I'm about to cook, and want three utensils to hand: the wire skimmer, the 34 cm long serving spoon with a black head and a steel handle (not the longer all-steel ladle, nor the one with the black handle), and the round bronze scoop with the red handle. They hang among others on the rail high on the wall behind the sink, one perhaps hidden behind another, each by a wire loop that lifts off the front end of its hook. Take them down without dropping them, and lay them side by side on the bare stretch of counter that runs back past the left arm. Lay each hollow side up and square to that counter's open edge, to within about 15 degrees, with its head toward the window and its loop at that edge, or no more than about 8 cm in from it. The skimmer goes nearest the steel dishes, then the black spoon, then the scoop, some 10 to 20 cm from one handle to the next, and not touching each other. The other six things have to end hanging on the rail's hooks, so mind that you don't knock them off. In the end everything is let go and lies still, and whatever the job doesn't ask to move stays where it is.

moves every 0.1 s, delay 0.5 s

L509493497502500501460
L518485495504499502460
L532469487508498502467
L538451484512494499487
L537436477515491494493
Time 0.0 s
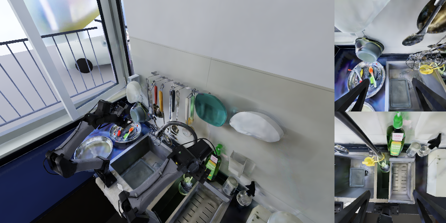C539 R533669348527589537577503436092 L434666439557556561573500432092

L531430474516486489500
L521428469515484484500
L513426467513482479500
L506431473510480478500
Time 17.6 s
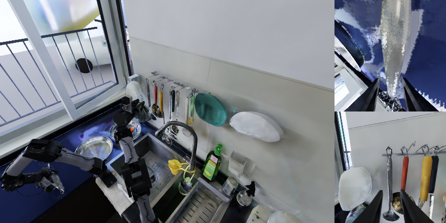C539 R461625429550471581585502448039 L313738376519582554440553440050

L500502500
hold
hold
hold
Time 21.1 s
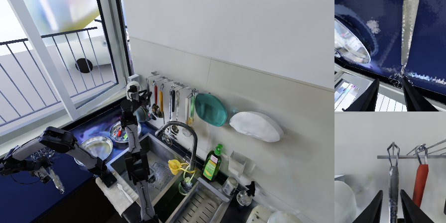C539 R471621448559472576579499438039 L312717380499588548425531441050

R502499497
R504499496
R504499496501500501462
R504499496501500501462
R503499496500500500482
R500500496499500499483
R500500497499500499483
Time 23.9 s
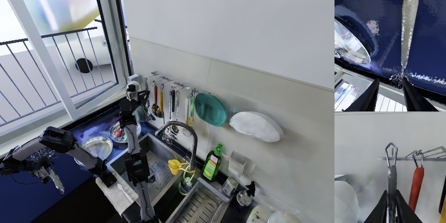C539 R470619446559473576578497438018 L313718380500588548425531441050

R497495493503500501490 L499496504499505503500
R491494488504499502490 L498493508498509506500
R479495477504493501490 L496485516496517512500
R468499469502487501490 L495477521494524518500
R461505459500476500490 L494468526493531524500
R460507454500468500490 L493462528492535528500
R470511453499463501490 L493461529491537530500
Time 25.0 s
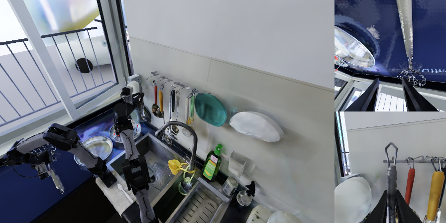C539 R462617434547471583587499450018 L313713388499590544410518461050

R493533471491458498490 L497451530491538534500
R493530468492458498490 L499450530491538535500
R493527465492457499490 L501449530491538536500
R494525462493457499490 L504447529492537536500
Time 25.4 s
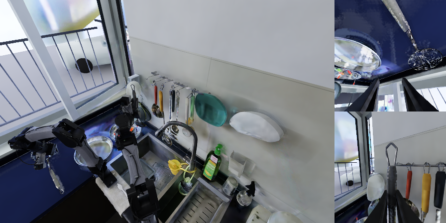C539 R458612414514466593599501486018 L313704399493592539400493498050

R497523460493457499490 L505445529492537537500
R500523461493459499490 L507443528493536538500
R504519460494461498490 L509442528494536539500
R506518467495468499490 L513441528495536539500
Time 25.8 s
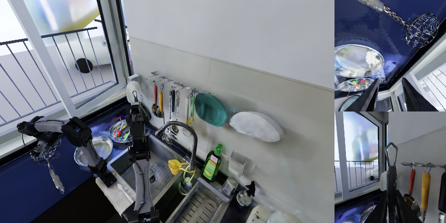C539 R463613401479466592598498521018 L317693410483591537412469537050

R509517473496475499490 L515439529496536540500
R511518490495485502490 L519438529497536541500
R518521506493493505490 L522437528499536541500
R517520515492498507490 L527436527501536541500
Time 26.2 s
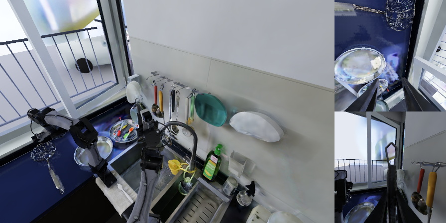C539 R467615387448468579584496554018 L323681420474588539444453568050

R517519518492500508490 L530435526503536541500
R515517519492502508490 L535436525505536540500
R516517520492503508490 L538436524506536540500
R518517522492504509490 L543437523509536539500
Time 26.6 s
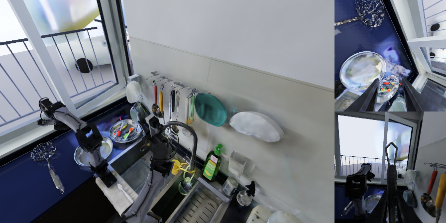C539 R469615377429471564569490572018 L333669429466581547489447584050

R518517523492504509490 L547437521511537538500
R517514521493504509490 L551439518514537535500
R512507515495504507490 L555439516517538533500
R507500507499503505490 L559442513519539530500
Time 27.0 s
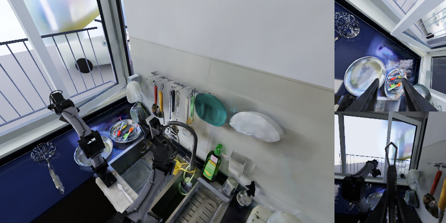C539 R469616375426472561566489575018 L347657437465572560537451579050

R504498502500502502490 L565443510521541527500
R502499501 L570446506523542522500
L574447503524544518500
L576451497524544513500
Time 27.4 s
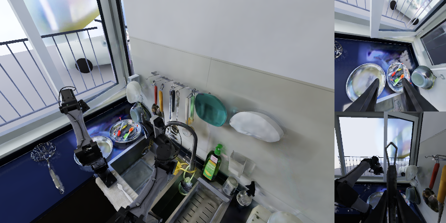C539 R472620380428473564567497574018 L365647442475561575576464554050

L578454493523545510500
L579458486522546505500
L579460481522546501500
L576462473521546498500
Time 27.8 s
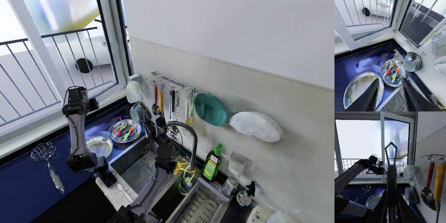C539 R474620381430471566569500573018 L386640444500551586597478514050

L574465467520547496500
L569470460518547495500
L566475455516547494500
L561478449515548493494
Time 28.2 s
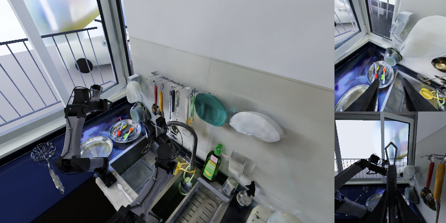C539 R474620381430471566569500573018 L410636442537544582593484467050

L556480444514548491494
L548480439514548490500
L544482436513548489500
L536483434512547487500
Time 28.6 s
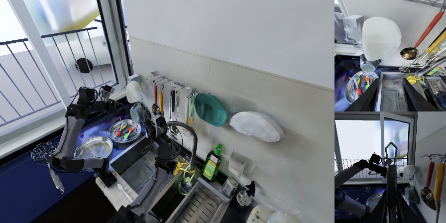C539 R474620381430471566569500573018 L432632431572536559567485427050

L530486434510547487500
L520487440509542487500
L514486446508538486500
L507486459507530487500
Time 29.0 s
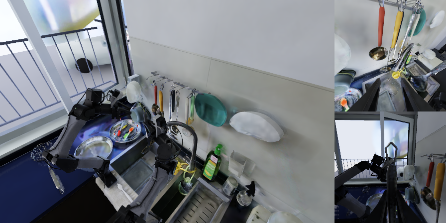C539 R474620381431471566569500573018 L449631414593530520525486404045

L503486468507523488500
L501486481506515490500
L500487488506510491500
L500488493505506492500
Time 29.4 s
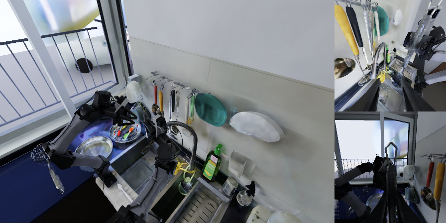C539 R474620381431471566569500573018 L458632395595524478481488403045

L501489495505505493500
L501490496505505493500
L501490496505504494500
L501491496504504494500
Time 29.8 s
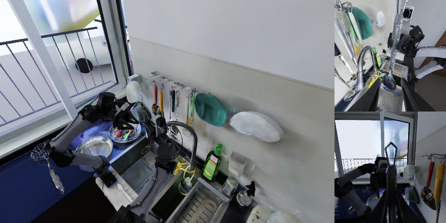C539 R474620381430471566569500573018 L460631386590520460462490408045

L500494498503502496500
L500496499502501497500
hold
hold
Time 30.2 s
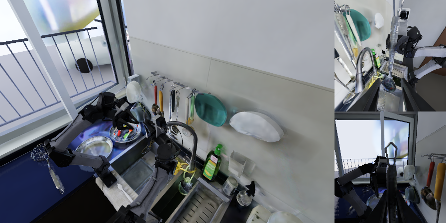C539 R474620381430471566568500573018 L460630386589518459459492409045

hold
hold
hold
hold
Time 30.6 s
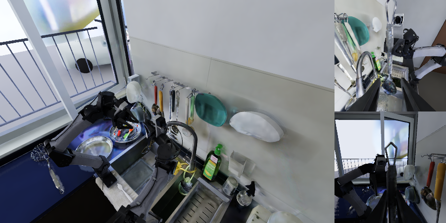C539 R474620381430471566568500573018 L460628385589515457456497410045

hold
L512503499502502499500
L524505498504505496500
L532508494504506496500
L536510496502504497500
L532506495501501499500
L528503495500499499500
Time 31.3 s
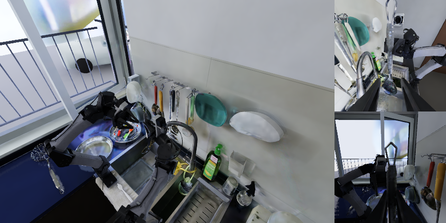C539 R474620381430471566568500573018 L460629385589515456456498410045

L521499492500499499500
L518500491500499500500
L514501496
L509500502499497501500
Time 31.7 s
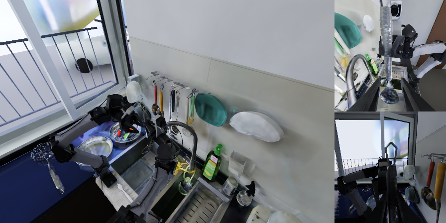C539 R474620381430471566568500573018 L467632381584515447447500415045

L506499506500496500500
L504498506500496500500
L504499506500496500500
L504499505500496500500
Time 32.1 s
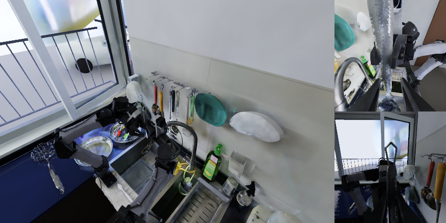C539 R474620381430471566568500573018 L475635376580515443442500419045

L503499505499497500500
L502499503
L502500502
hold
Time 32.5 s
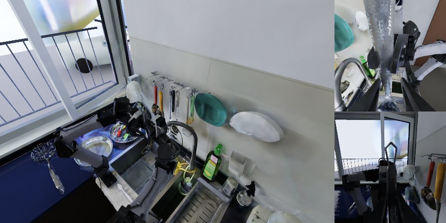C539 R474620381430471566568500573018 L476635376581515443442499418045

hold
hold
hold
hold
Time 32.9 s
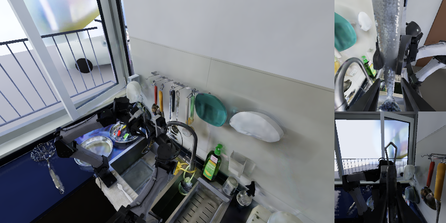C539 R474620381430471566568500573018 L476634377582515445444499417045

hold
L499500500500500500460
L499500500500500500460
L499500499500500500478
L499500499501500500484
L499500499501500500484
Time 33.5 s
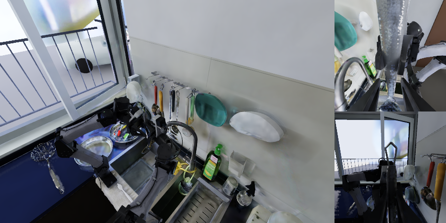C539 R474620381430471566568500573018 L477635377582515445445499417045

L499500500500500500484
hold
hold
hold
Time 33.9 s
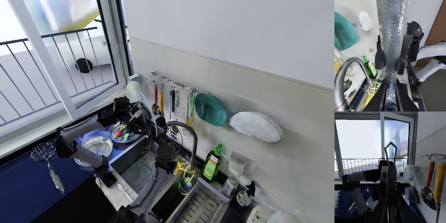C539 R474620381430471566568500573018 L477635377582515445444499417017

hold
R500500500500500500533
R500500500500500500533
R500500500500500500526
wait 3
L490495507501498500490
L481492515501495500490
L470486531501487500490
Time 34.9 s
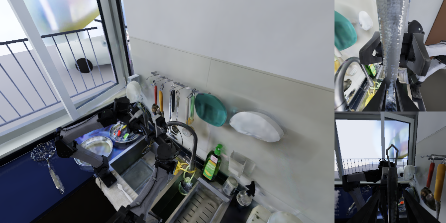C539 R474620381430471565568500573050 L477635377582515445444498417018

L461478538502482499490
L461474545502474499490
L465475548501469501490
L466481551500465503490
L466486557498461505490
L461489558496459505490
